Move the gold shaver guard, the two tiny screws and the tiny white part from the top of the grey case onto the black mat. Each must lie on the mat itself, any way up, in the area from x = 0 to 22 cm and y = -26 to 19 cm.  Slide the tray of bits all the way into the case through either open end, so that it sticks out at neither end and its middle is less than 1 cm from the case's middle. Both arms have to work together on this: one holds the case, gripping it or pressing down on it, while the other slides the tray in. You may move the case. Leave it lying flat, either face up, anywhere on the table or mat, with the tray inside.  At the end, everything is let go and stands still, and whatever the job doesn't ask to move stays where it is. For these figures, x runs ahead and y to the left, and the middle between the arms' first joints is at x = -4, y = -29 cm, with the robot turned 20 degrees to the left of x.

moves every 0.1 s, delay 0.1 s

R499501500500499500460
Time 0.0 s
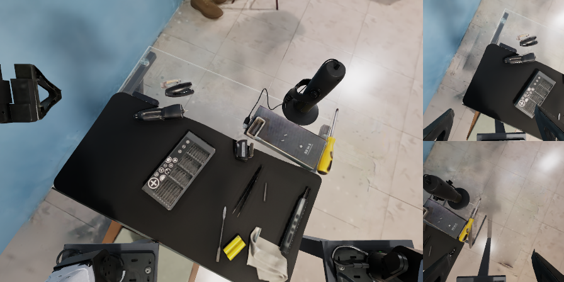C572 R615570290502587550600499497092 L438572291501587549600499499092

R497501500500497499460
R493504501499493498479
R490506501499490497500
R482511502498482495500
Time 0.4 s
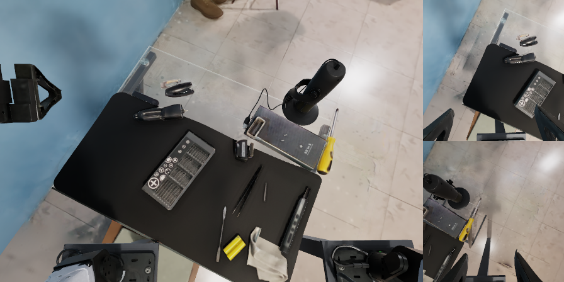C572 R614571290501587550600499499051 L438572291501587549600499499092

R476514503498476493500
R469516503499468491500
R465518503499463490500
R462518502498460489500
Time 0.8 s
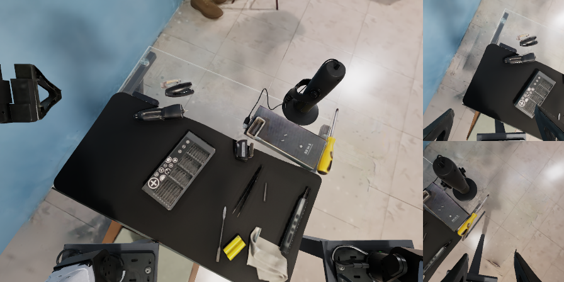C572 R607576291496589546597493523050 L438572291501587549600499499092

R461518502499458490500
R461520503498457490500
R461523503497457490500
R459523504497457490500
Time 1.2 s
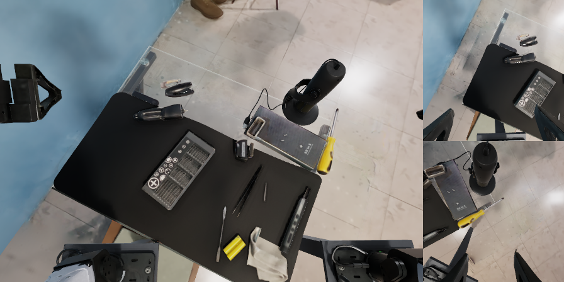C572 R596582292488591540579484559050 L438572291501587549600499499092

R460522503497457490500
R461522503497457490500
R462523503498457490500
R464523504498457490500
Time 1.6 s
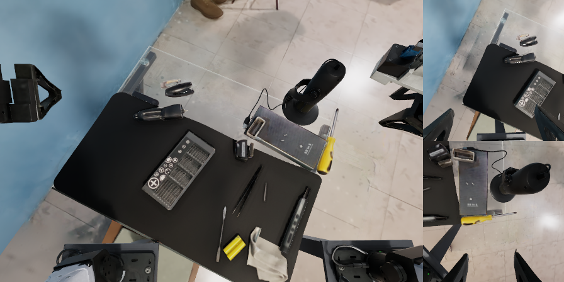C572 R583589293483594528545482587050 L438572291501587549600499499092

R465522504498457490500
R467522506498458490500
R467520508499458490500
R458526514501458491500
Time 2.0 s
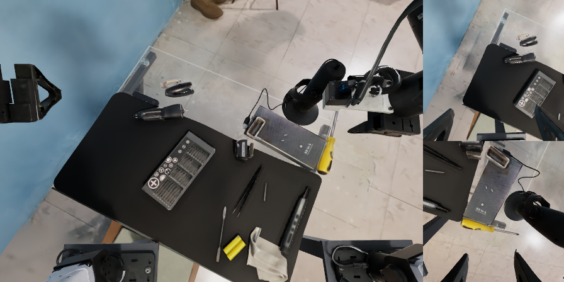C572 R572599294484598515504486599050 L438572291501587549600499499092

R449534519501457491500
R446542522500458491500
R448545524500458491500
R455539523500461492500
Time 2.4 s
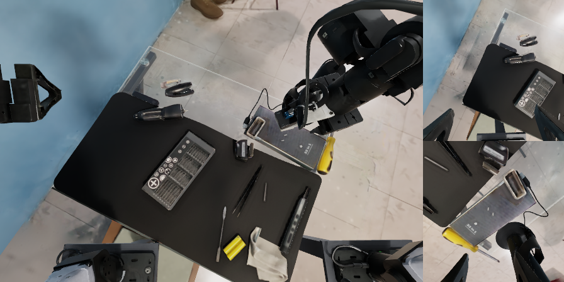C572 R556613299490599505461492592050 L438572291501587549600499499092

R459534522501464493500
R467525518502471495500
R473519515502476496500
R479511512502481498500
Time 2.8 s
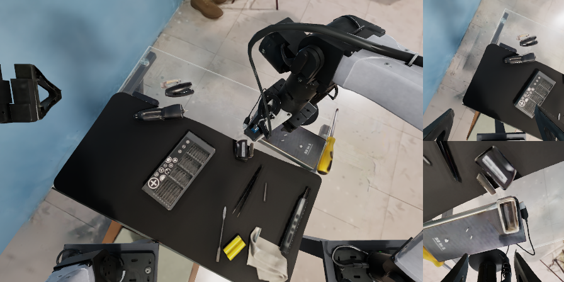C572 R545626304497600499433499574050 L438572291501587549600499499092

R483507511502485499500
R487505508502489499500
R489503506501491500500
R491501504501494500500
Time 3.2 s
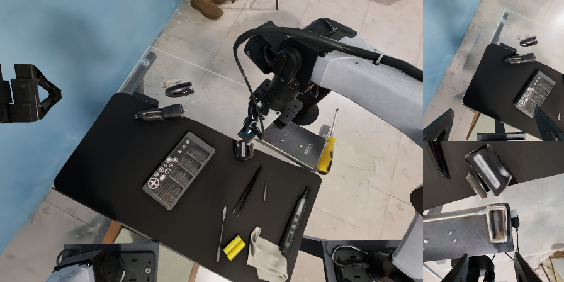C572 R541629307499600500425499566050 L438572291501587549600499499092

R493500502501495500500
R494499501501496500500
R494499501501497500500
R494499501501497500500
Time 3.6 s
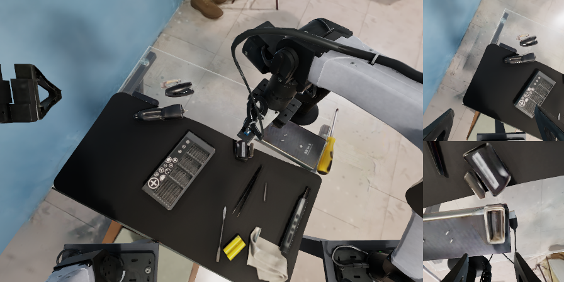C572 R540630308499600500423499564050 L438572291501587549600499499092

R495500501
R497500501
hold
hold
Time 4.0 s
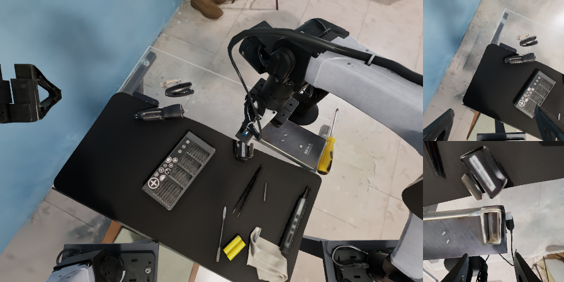C572 R539630308499600501421499562050 L438572291501587549600499499092

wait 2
R498505497
R495510494
R495515490
R497519487
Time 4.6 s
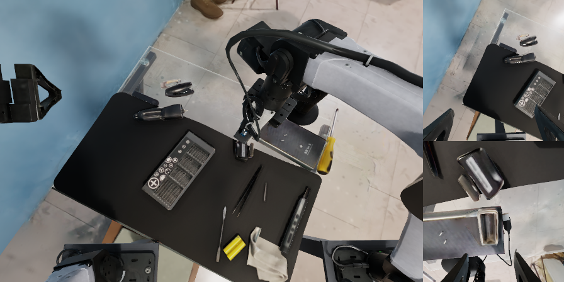C572 R537630308498600502421497561050 L438572291501587549600499499092

R501519489498502499500
R503517493498502499500
R505515494498502499500
R505515495498502499500
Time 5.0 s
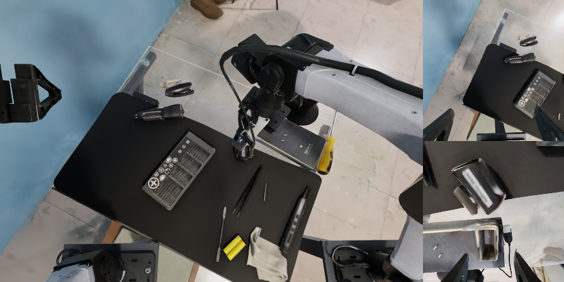C572 R536635306498600502420498560050 L438572291501587549600499499092

R505515495498502499500
R505514495498502499500
R505514494498502499500
R505514494497502499500
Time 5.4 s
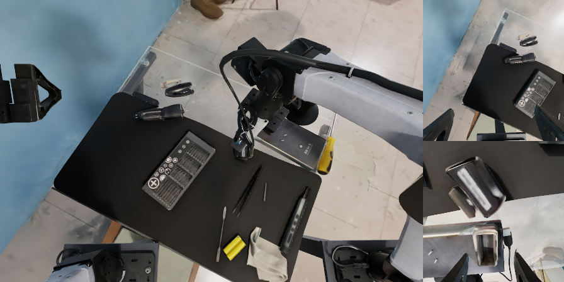C572 R535637307498600503420497560050 L438572291501587549600499499092

R505512494497502499500
R505510495498502499500
R505509495498502499500
R505509494497502499500
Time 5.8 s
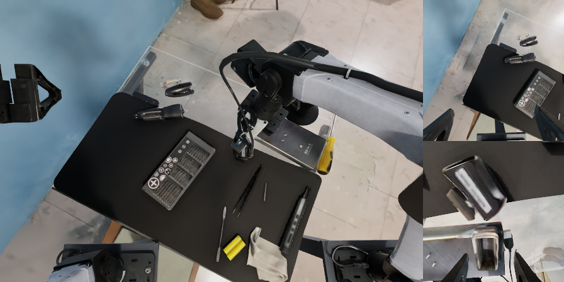C572 R536638306498600502420497560050 L438572291501587549600499499092

R505508494498502499500
R505508494498502499500
R504506496498502499500
R502502498
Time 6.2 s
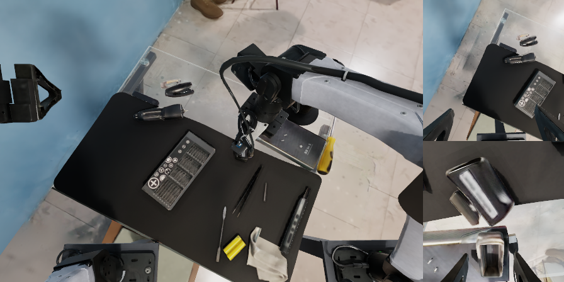C572 R536640305499600501420499560050 L438572291501587549600499499092

hold
hold
hold
hold
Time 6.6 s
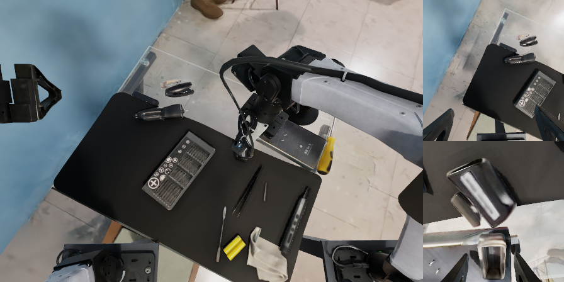C572 R537640305500600501421499561050 L438572291501587549600499499092

hold
R500500500500500500460
R500500501500500500460
R500500500500500500471
R500499501500500500474
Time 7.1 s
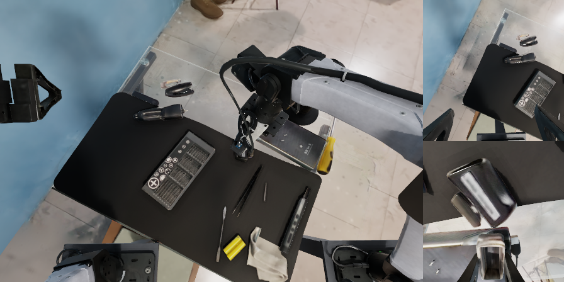C572 R537640305500600501421499561027 L438572291501587549600499499092

R500499500500500500474
R500500501500500500474
R500492501
R500484500500501500490
R493471494501502501490
R485458491503503503490
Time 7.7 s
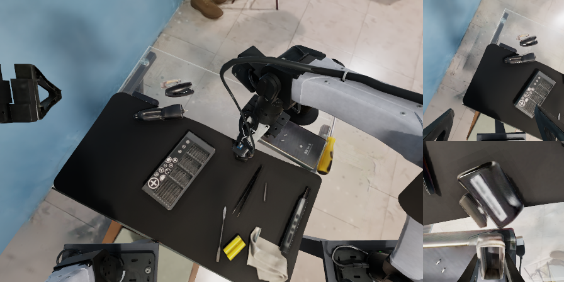C572 R538639303502600498421503562027 L438572291501587549600499499092

R470461475504505504490
R458466460506507505490
R451471446506509505490
R453478438504512504490
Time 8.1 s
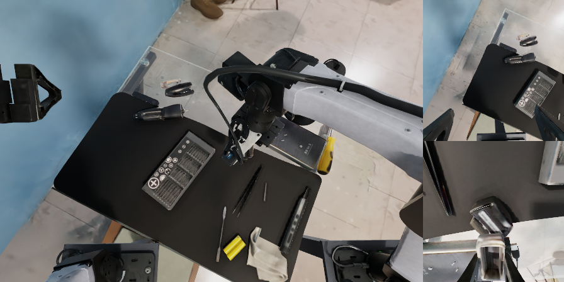C572 R530634294502600498423503564027 L438572291501587549600499499092

R457484438503513503490
R459487440503514502490
R466495451503513503490
R473502462503513503490
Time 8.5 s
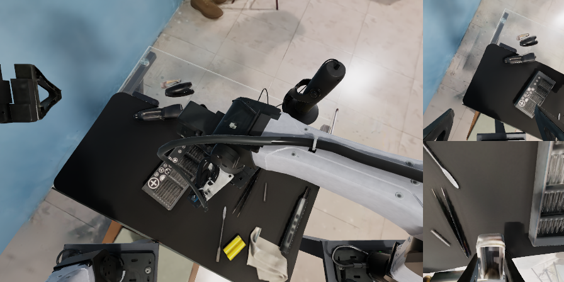C572 R515632272502600499428503569027 L438572291501587549600499499092

R485512480502510503490
R494518490502508501490
R499518496501505500490
R500517497
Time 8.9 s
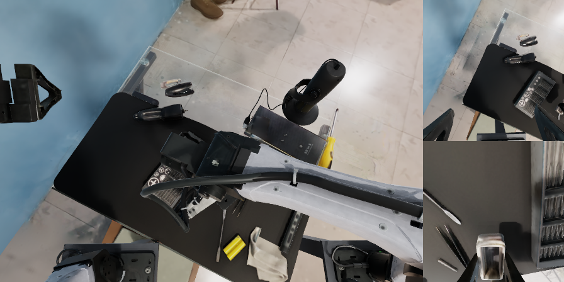C572 R510637265499600501435499576027 L438572291501587549600499499092

R500516497
R501515497
R501513497
R500511497
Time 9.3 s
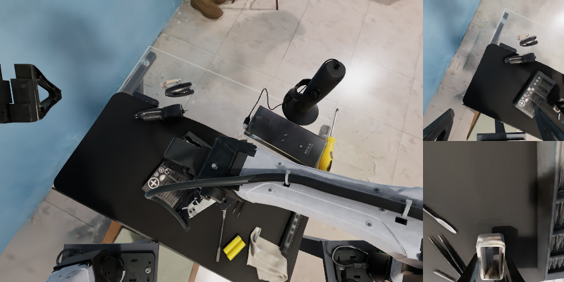C572 R510641265499600501436499577027 L438572291501587549600499499092

R499509498
R499508498
R499506497501499499516
R500505497501499499516
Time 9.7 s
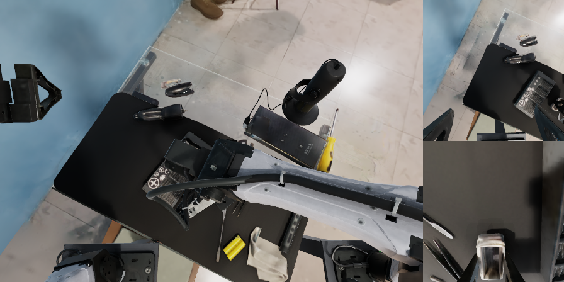C572 R510644265499600501436499577028 L438572291501587549600499499092

R500503497501499499513
R500503498
R499502498
R499502498
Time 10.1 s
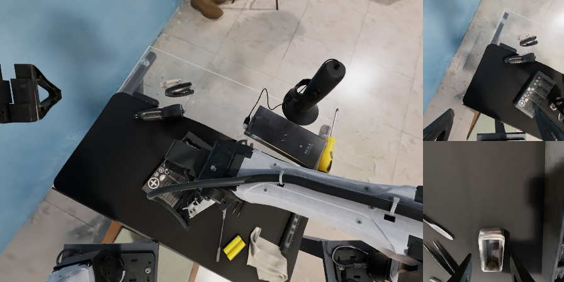C572 R510644265499600501436499577041 L438572291501587549600499499092

R499502498
hold
hold
hold
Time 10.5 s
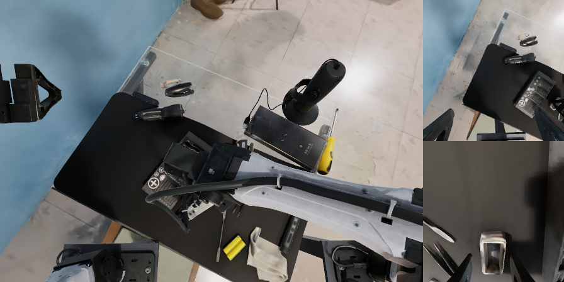C572 R510644265500600501436499577041 L438572291501587549600499499092

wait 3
R500494500
R500487500
R500472501
R497457503
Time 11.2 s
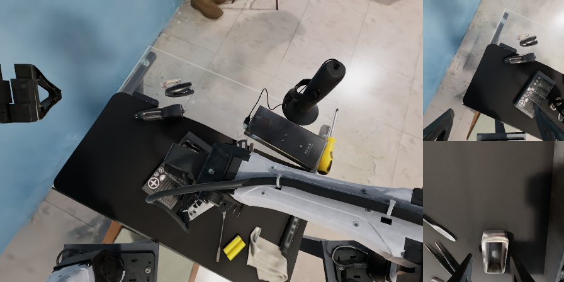C572 R511644264503600500436501577041 L438572291501587549600499499092

R500450513502502505500
R508449522503503507500
R527458534503504508479
R540464548504504509479
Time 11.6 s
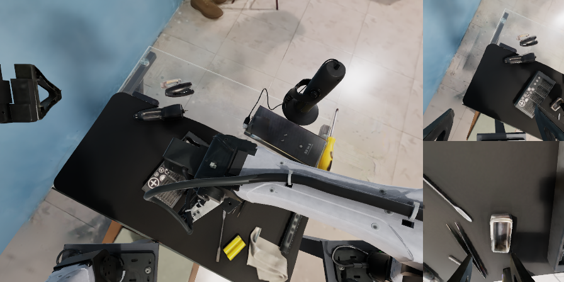C572 R515637265506600499437505577036 L438572291501587549600499499092

R555474551503503506489
R559482549502501504500
R559487547502499503500
R558488547502499504500
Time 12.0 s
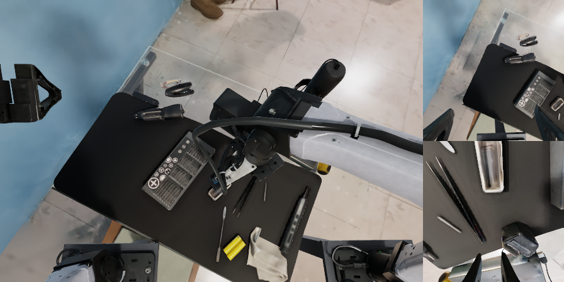C572 R533633281504600499444503583020 L438572291501587549600499499092

R551491541503498504500
R544495535503497504500
R533496526503496504500
R526496521502496503500
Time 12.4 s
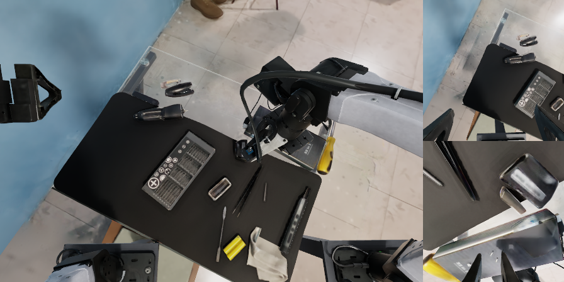C572 R549635294503600499447502584020 L438572291501587549600499499092

R518494515502496503500
R513494512502497503500
R510495508502498503500
R509495507501498503500
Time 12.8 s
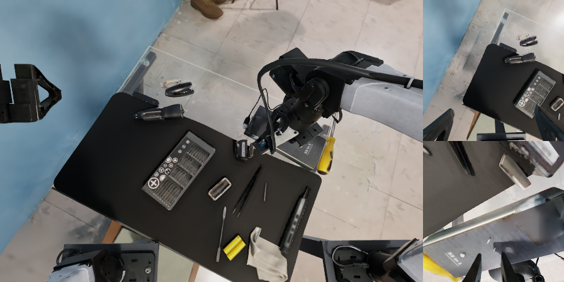C572 R555636299502600500445501583020 L438572291501587549600499499092

R507493505
R504492504
R502492503
R502492503
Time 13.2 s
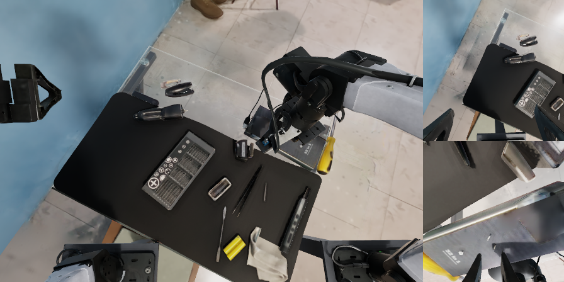C572 R556636299502600500444501583020 L438572291501587549600499499092

R502492503
R502492503
R501492502
R500492501
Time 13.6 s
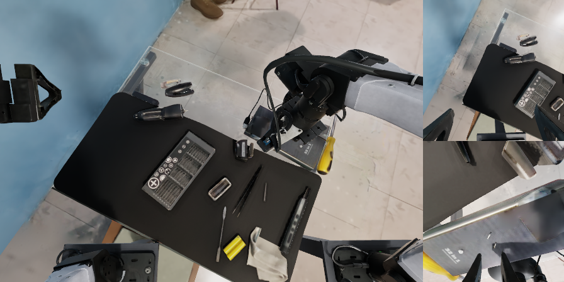C572 R557636300501600499444501583020 L438572291501587549600499499092

R499493501
R499494501
R499496501
hold
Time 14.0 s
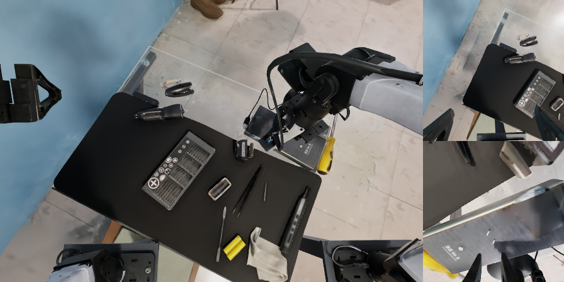C572 R557635300499600500443499582020 L438572291501587549600499499092

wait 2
R501504502
R502509504
R502513503
R503517500
R503519497498500498500
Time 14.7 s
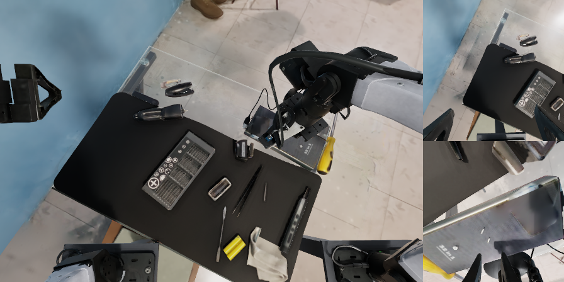C572 R557635302498600503444496583020 L438572291501587549600499499092

R504520496497500498500
R504520495497500497500
R504520495497500497500
R503520495496500497500
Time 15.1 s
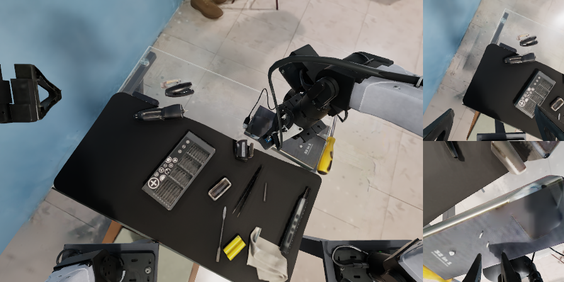C572 R557637302497600504444495583020 L438572291501587549600499499092

R503519495496500497500
R503518495496500497500
R504518495496500497500
R504518495496500497500
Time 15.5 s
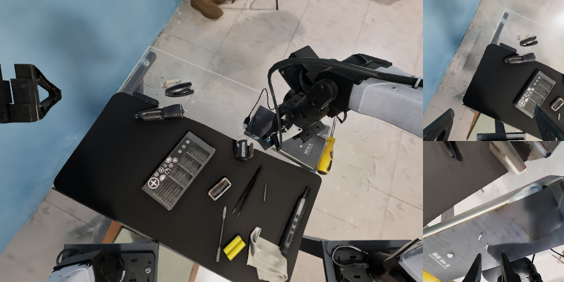C572 R556638302497600504444495583020 L438572291501587549600499499092

R504517495496500497500
R503514495496500497500
R502508498
R501503499
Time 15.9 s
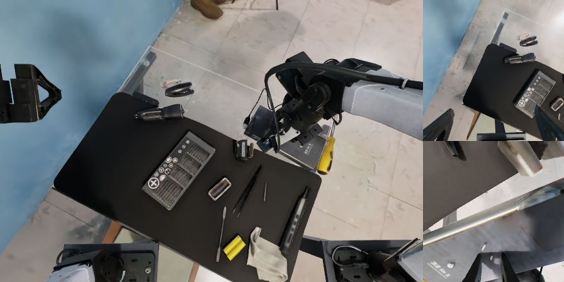C572 R557641301499600501444498583020 L438572291501587549600499499092

R501503499
R501503499
R501503499
R501503499
R501503499
R501502500
R501502500
R501502500
R500502500
R500502500500500499480
R500502500500500499480
R499502502
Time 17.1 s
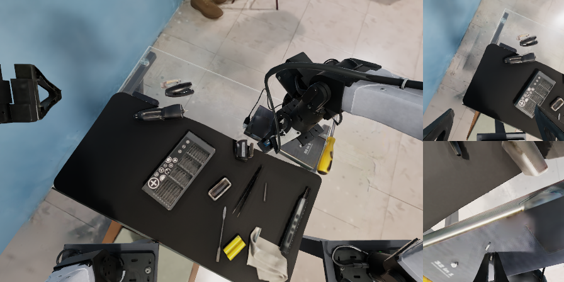C572 R558641300500600500444500583003 L438572291501587549600499499092

R499502502
R499502502
R499502501
R499494502
R499487501
R493470500
R487455500502501501499
